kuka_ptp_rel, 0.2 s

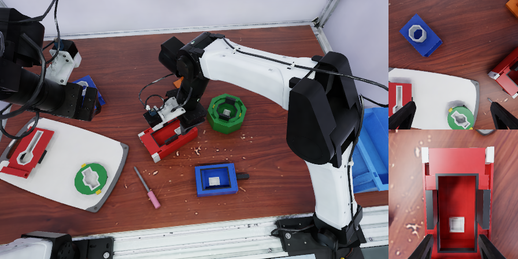R joints 39 126 105 -65 -19 -80, 305 24 63, -17 30 -94, 87 50 0, 53. L joints -10 78 73 -62 1 5, 309 249 186, 37 -7 -92, -26 -97 -3, 94. Camera 10 11 617, 44 -5 -90, -9 -100 0

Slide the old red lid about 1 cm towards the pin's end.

R: PTP_REL {A1 0.02, A2 0.07, A3 0.05, A4 0.02, A5 0.00, A6 0.02}
R: GRIP(54.1)
L: GRIP(95.6)
